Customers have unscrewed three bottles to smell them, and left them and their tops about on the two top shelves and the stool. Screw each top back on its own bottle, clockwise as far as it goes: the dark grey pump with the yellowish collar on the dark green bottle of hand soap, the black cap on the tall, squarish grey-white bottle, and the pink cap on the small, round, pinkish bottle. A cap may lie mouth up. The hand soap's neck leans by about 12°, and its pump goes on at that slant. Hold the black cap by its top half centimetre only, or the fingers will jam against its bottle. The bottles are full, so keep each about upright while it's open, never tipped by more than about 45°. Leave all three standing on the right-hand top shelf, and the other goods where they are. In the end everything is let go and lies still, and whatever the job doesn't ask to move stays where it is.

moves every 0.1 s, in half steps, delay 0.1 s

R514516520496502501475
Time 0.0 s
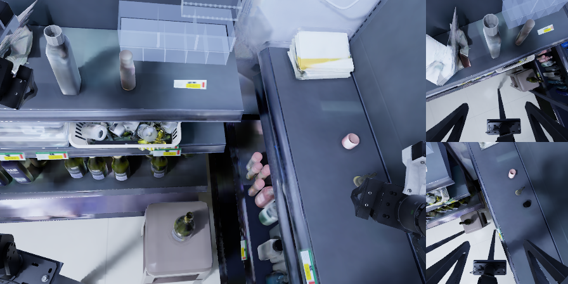C562 R603633291508589545597504476092 L431632338515587547596499471092

R528534541490504499475
R541548559487506500487
R548548569491506497500
R548542571496508494500
R548536571499508491500
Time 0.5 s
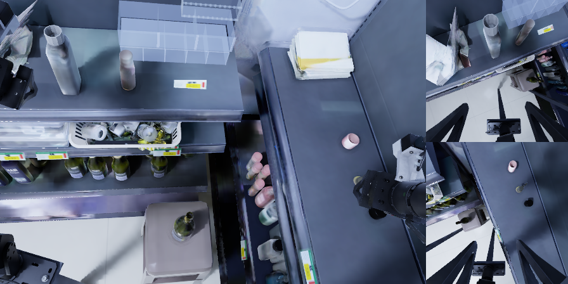C562 R608642298506593535597503474068 L431632338515587547596499471092

R549534574501508490500
R550534576503508491500
R551532579506508489500
R551528581510508489500
R552526583513508487500
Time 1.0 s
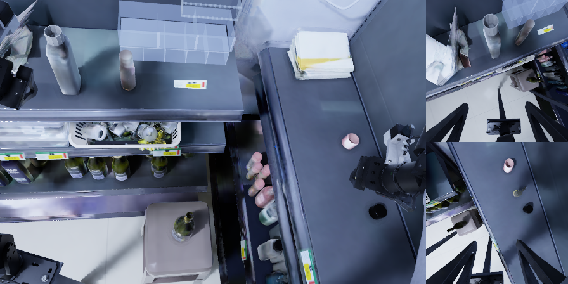C562 R616654309509595530596500471068 L431632338515587547596499471092

R551524585513508487500
R552526588515508488500
R552528588515508488500
R551528585515510488500
R552528588515510488500
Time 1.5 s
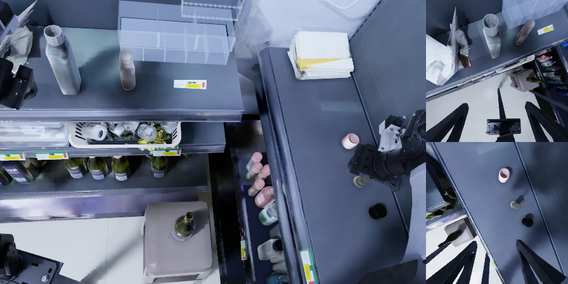C562 R624664322513594531595497468068 L431632338515587547596499471092

R552528590515510488500
R552528590517510489500
R550528589517510489500
R550528589517510489500
R550528589517510489500
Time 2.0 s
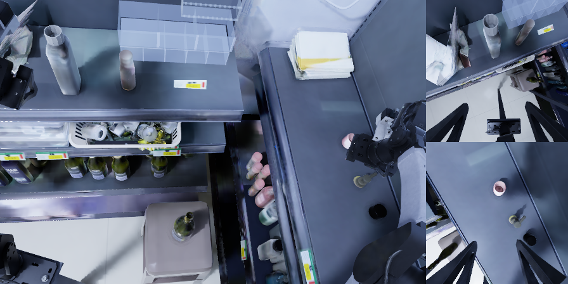C562 R632675335518593533593495463068 L431632338515587547596499471092

R550530589518512489500
R551530587518514489500
R549526584518514489500
R538514568517512489500
R532508560517510489500
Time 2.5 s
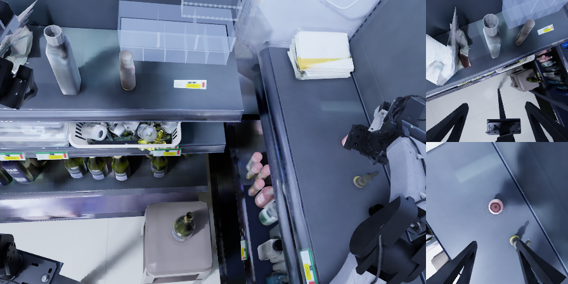C562 R640684348524590537590494458068 L431632338515587547596499471092

R529504552514510490500
R530502555514510490500
R527506550513510492500
R522506541511508493500
R519504536511508493500
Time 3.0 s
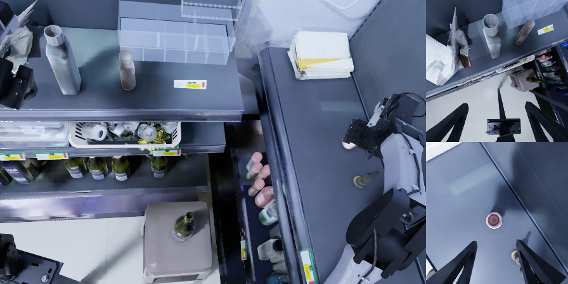C562 R645688354528587540588493454068 L431632338515587547596499471092

R519500536511506493500
R517498536511506493500
R517500536511506493500
R516502533511506493500
R513500530508506494500
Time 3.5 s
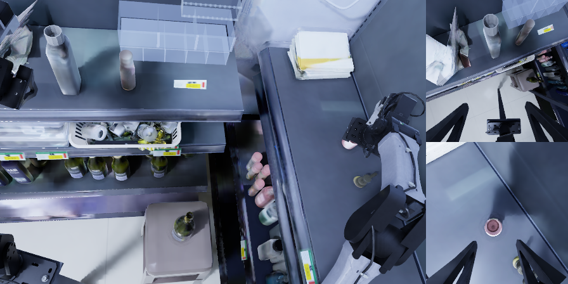C562 R647690357530586541587492451068 L431632338515587547596499471092

R510496527508504494500
R509492524508504494500
R506492519506504496500
R506492519506504496500
R506492519506502496500
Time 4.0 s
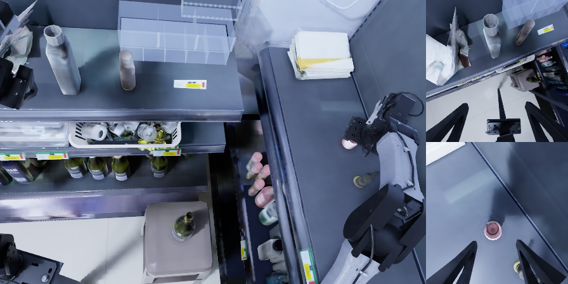C562 R648690358532585542586492450068 L431632338515587547596499471092

R503496516505502498500
R503500510
R502500505
hold
hold
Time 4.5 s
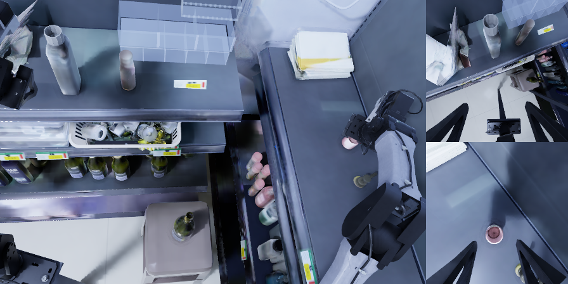C562 R648690360533584543586492449068 L431632338515587547596499471092

hold
hold
R504518506499500508500
R507532511499498516500
R505546510496498524500
R494558498490496528500
